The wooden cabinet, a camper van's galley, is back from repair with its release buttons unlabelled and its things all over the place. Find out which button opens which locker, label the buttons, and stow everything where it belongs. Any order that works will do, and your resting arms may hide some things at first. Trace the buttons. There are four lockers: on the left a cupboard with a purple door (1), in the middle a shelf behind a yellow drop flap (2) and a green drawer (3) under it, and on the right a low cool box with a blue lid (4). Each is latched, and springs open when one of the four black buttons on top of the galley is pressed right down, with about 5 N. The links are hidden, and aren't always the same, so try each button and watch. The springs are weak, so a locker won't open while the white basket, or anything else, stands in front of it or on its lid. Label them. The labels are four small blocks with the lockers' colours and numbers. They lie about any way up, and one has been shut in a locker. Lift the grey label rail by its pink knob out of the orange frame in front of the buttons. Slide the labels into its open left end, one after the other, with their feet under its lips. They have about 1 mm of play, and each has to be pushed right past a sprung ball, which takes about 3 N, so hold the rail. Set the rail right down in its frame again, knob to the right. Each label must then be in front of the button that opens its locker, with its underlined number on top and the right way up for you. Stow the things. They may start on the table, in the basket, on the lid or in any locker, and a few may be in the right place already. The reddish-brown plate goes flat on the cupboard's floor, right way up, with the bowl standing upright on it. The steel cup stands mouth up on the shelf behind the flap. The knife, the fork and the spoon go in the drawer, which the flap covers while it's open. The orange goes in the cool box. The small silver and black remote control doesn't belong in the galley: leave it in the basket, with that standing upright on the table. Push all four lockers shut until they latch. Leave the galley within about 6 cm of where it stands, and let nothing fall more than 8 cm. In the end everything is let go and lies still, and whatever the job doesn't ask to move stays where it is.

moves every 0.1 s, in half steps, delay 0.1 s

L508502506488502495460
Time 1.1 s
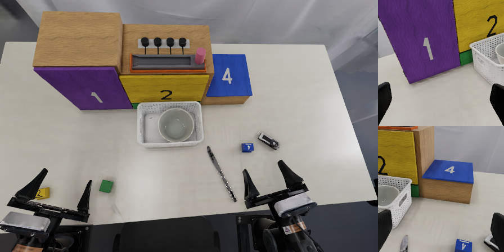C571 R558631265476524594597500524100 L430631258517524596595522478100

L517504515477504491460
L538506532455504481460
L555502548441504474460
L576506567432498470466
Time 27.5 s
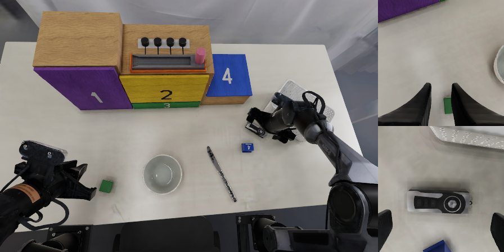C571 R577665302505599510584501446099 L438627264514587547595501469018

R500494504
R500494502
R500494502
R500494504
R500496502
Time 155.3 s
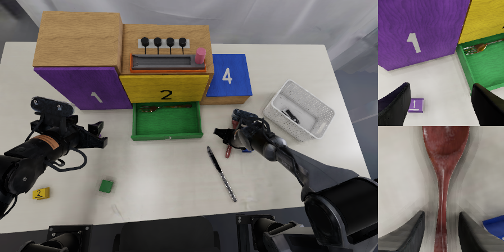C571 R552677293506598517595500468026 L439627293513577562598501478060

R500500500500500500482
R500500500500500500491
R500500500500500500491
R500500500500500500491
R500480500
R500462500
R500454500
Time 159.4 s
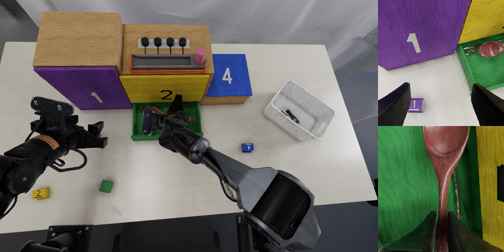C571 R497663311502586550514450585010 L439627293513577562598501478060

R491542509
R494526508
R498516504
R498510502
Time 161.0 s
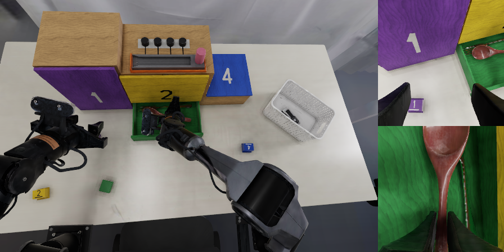C571 R495669313500586551514450585013 L439627293513577562598501478060

R500500500500500500518
hold
hold
hold
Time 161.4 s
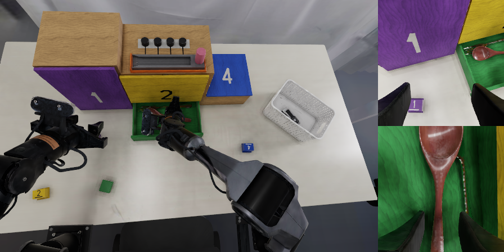C571 R495669313500586551514450585033 L439627293513577562598501478060

hold
R501478486
R500454474
R504428462498506508500
R509410454495514514500
R542426433487528523500
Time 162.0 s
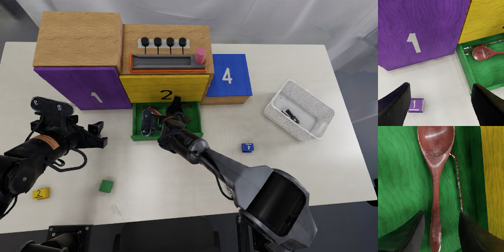C571 R496662310499586551518450585033 L439627293513577562598501478060

R574448412478540531500
R603486390470550530500
R612510383468556530500
R612524379468558528500
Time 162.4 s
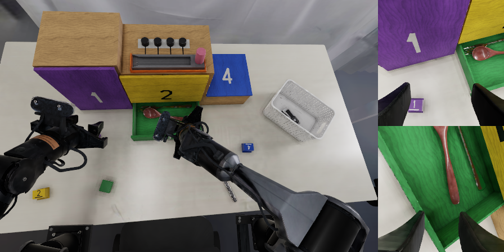C571 R509655295497591541542464583033 L439627293513577562598501478060

R608530379470558528500
R604530380472560526500
R602532380472560524500
R591528393477556521500
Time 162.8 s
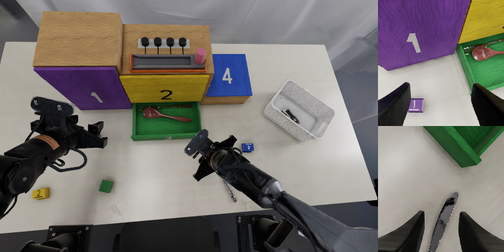C571 R529660274496596526571484569033 L439627293513577562598501478060

R578524405481550519500
R554516431487538515500
R537512452491528511500
R516504475496516508500
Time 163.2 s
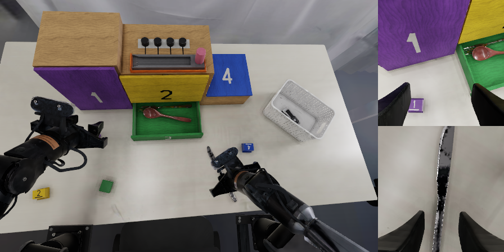C571 R542665259494598517587497549033 L439627293513577562598501478060

R503500490498508506500
R496498498
R496498500
R496498500
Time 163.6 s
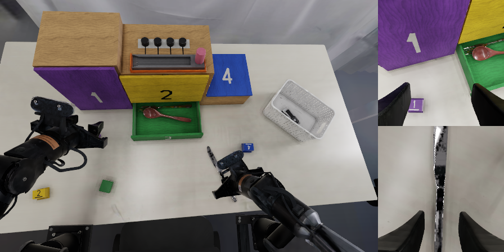C571 R544665257493599516590499544033 L439627293513577562598501478060

R496498500
R496498500
hold
hold
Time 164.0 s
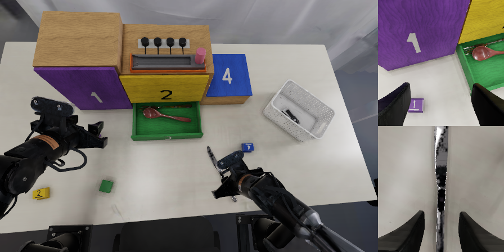C571 R544665257492598516590500543033 L439627293513577562598501478060

hold
R498520504500500500500
R494542508500504500500
R494554508
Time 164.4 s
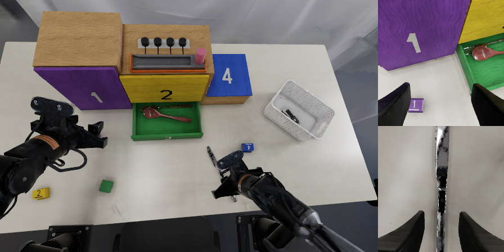C571 R543666257492598516590500544033 L439627293513577562598501478060

R496554508
R498548506
R498544506
R500530502
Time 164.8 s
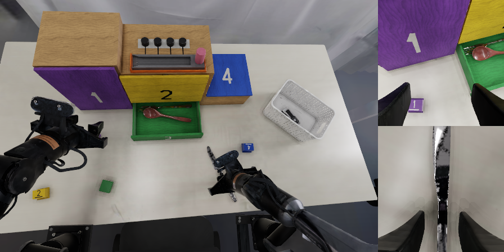C571 R542674259492598516591501542033 L439627293513577562598501478060

R500516500
R502508496
R502506494
R502506494
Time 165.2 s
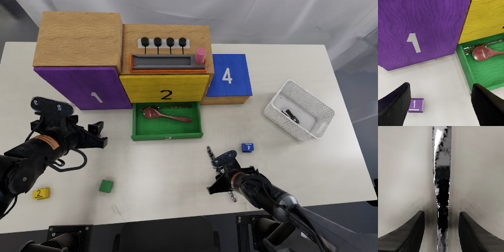C571 R542676259491598517591501542033 L439627293513577562598501478060

R502506494
R502506496
R502504498
hold
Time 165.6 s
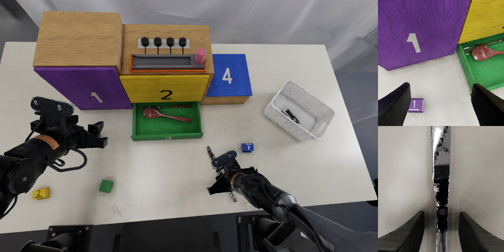C571 R542677259492598516591501542033 L439627293513577562598501478060

hold
hold
R500500500500500500467
R500500500500500500467
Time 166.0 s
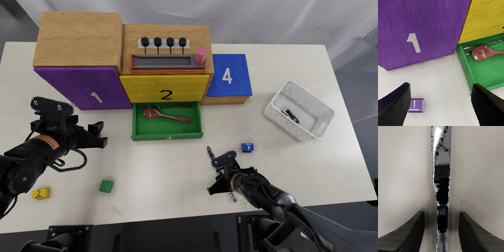C571 R542677259492598516591500542026 L439627293513577562598501478060

R500500500500498500481
R500500500500500500490
R500500500500500500490
R500500500500500500490
R500480500
R500462500
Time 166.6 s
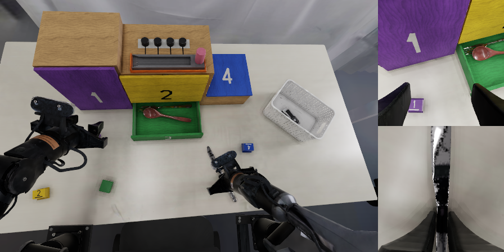C571 R542677259492598516591500542011 L440627293513577562598501478060

R500454500
R498454504
R496468506
R494478508
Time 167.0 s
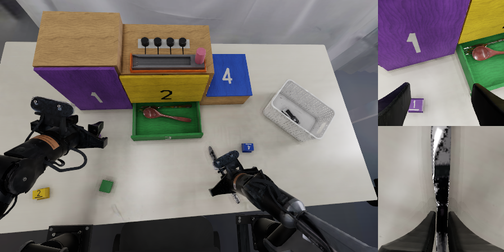C571 R543672258493599515590500543011 L440627293513577562598501478060

R494486506
R494488508
R494490508
R494490508
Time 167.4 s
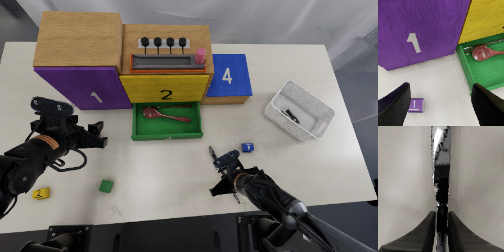C571 R543671258494599515590500543011 L440627293513577562598501478060

R496492506
R498494504
hold
hold
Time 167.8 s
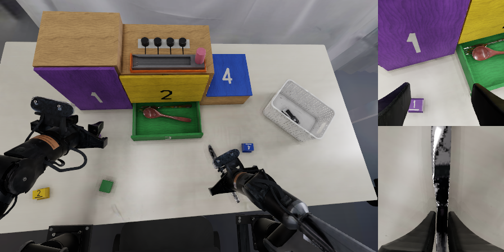C571 R542670259493598516591500542011 L440627293513577562598501478060

hold
hold
R492492505508486499490
R481484509514472499490
R462466526524450496490
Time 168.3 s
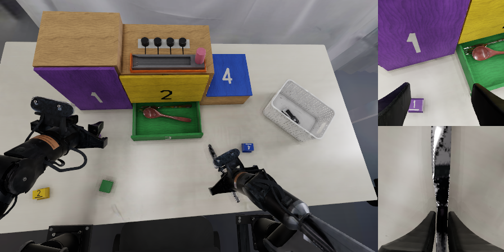C571 R542669259492598517590500544011 L440627293513577562598501478060

R445454543530434494490
R421446577533430490490
R408448600531432488490
R397458616523438483490
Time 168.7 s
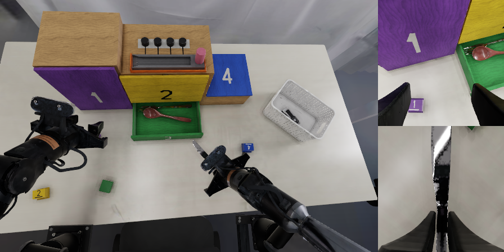C571 R532662268487595528571489570011 L440627293513577562598501478060

R394468618515444479490
R391478613512440473490
R387482607512436469490
R389496601514436469490
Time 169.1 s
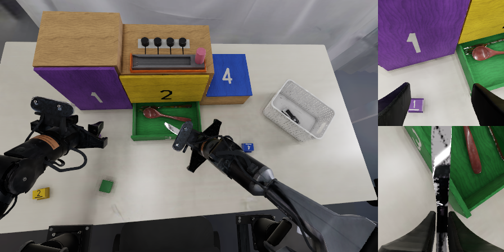C571 R514655289487593533543475587011 L440627293513577562598501478060

R394508596514438471490
R419540573503462484490
R443566553492484496490
R470572528488502503490
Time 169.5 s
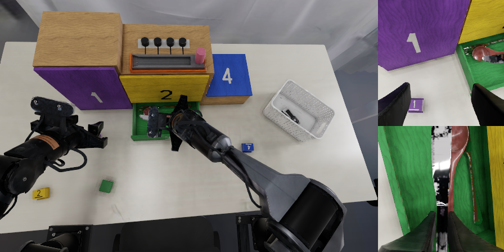C571 R497657304488593534512467594011 L440627293513577562598501478060

R485568515486510507490
R492550507492508505490
R492538507498504504490
R492522505
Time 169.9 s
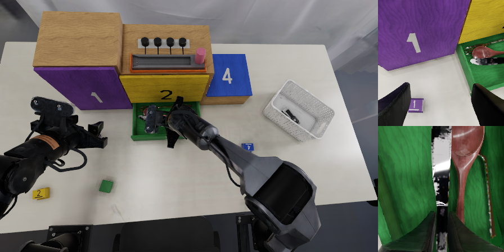C571 R495668306488595527517475595011 L440627293513577562598501478060

R494512506
R494506504
R496504502
R496504502
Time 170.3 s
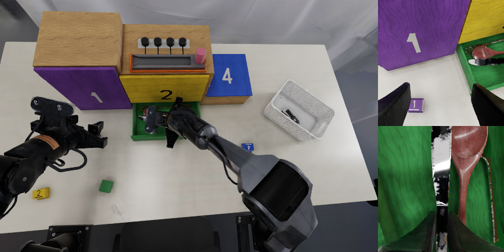C571 R495669307488595528516475595011 L440627293513577562598501478060

R496504502
R496504502
R498504500
hold
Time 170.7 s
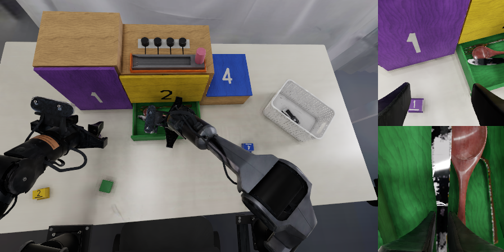C571 R494670307487595528517474595011 L440627293513577562598501478060

hold
hold
hold
R500502498500500500518
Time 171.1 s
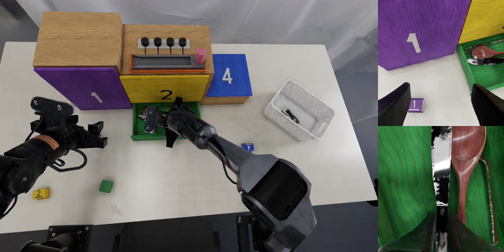C571 R494670307487595528517474595011 L440627293513577562598501478060

R500502498500500500518
R500502498500500500514
hold
hold
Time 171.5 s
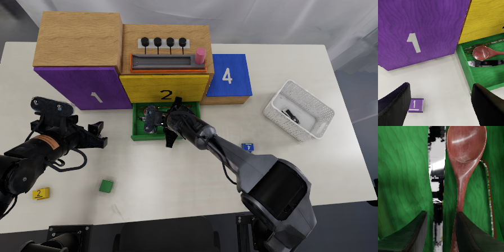C571 R494670307487595529517474595028 L440627293513577562598501478060

hold
hold
R504478492
R507456486
R507430478502502504500
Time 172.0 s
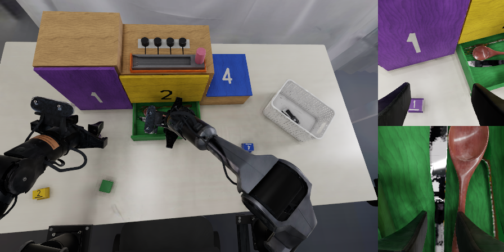C571 R494669307487595529517474595028 L440627293513577562598501478060

R506416474501504508500
R483426453505504522500
R462442433506506532500
R430476407505502542500
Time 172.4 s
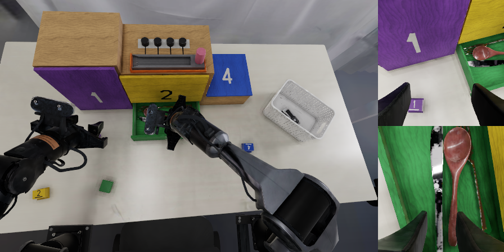C571 R494657302481593532520472594028 L440627293513577562598501478060

R408498394505500548500
R397516387505496552500
R397524387503494554500
R397526389498494558500
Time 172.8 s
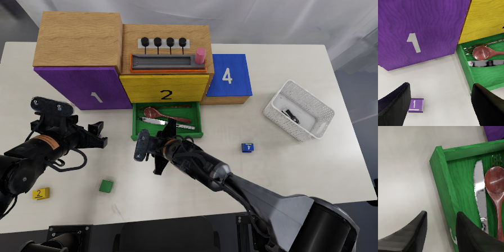C571 R481659284459585533524475594028 L440627293513577562598501478060

R399526391496492558500
R403530392490492558500
R407532392488490557500
R420526405487492553500
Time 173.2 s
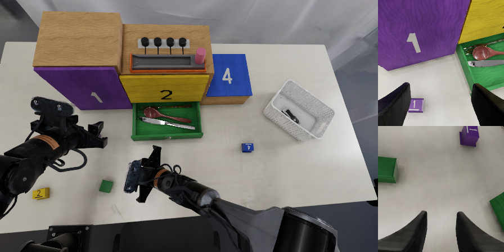C571 R465665264433569528525486596028 L440627293513577562598501478060

R431520418487492547500
R449512443490494535500
R462508462492496526500
R479504483497498514500
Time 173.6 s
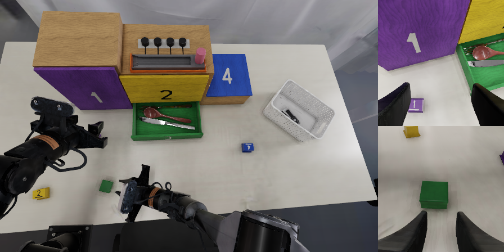C571 R454669251418553520522498598028 L440627293513577562598501478060

R488500493499500508500
R494498502
R496498504
R498498504
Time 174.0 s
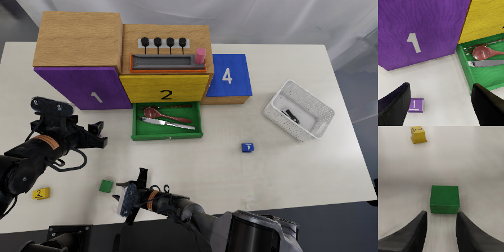C571 R452670249415550518521500598028 L440627293513577562598501478060

R498498504
R498498504
hold
hold
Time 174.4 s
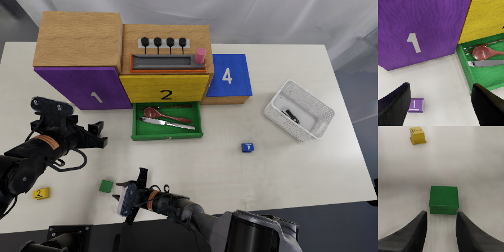C571 R452670249415550519522500598028 L440627293513577562598501478060

hold
hold
R498498500500500500536
R498498500500500500536
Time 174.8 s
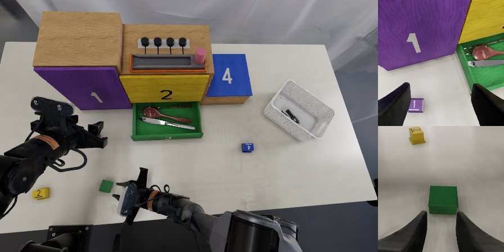C571 R452670249415550519522500598035 L440627293513577562598501478060

R498498500500500500522
hold
hold
hold
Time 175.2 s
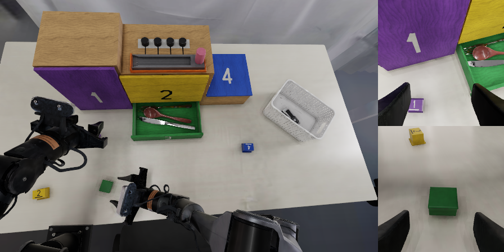C571 R452670249415549519522500598064 L440627293513577562598501478060

hold
R482512507
R463522512
R455528513
R459530511
R465528510
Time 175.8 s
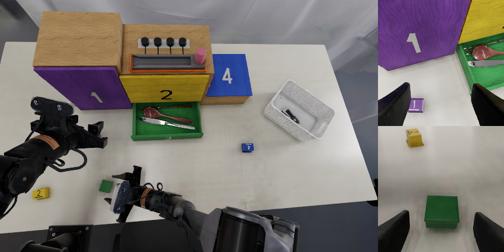C571 R446672251415549519522500598064 L440627293513577562598501478060

R467526508
R480518505
R492510501
R500506500
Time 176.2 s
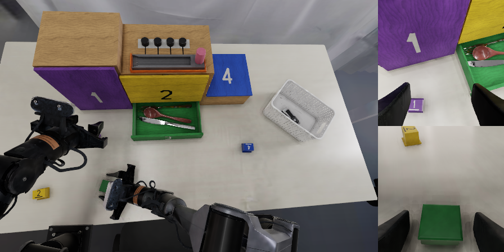C571 R441675252415549519522500598064 L440627293513577562598501478060

R502504498
R502504498
R500504500
R502504500
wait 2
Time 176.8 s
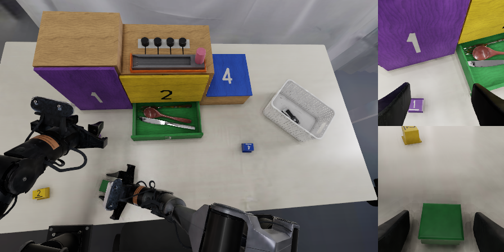C571 R441676252415549519522500598064 L440627293513577562598501478060

hold
R500500500500500500460
R500502500500500500460
R500500500500500500460
R500500500500500500465
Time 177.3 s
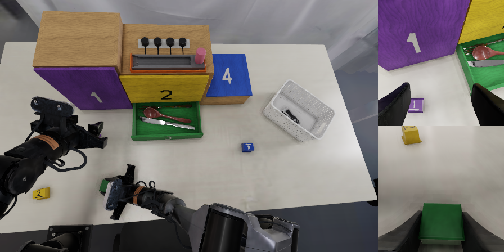C571 R441676252415549519522500598035 L440627293513577562598501478060

R500500500500500500465
R500500500500500500465
R500482500
R500462500
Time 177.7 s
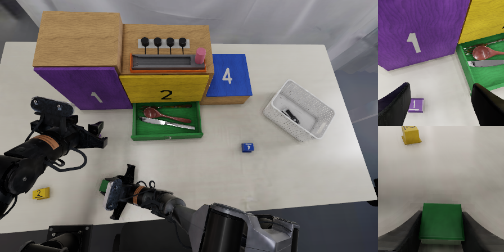C571 R441676252415550519522500598035 L440627293513577562598501478060

R500454500
R500448500
R500466500
R502480500
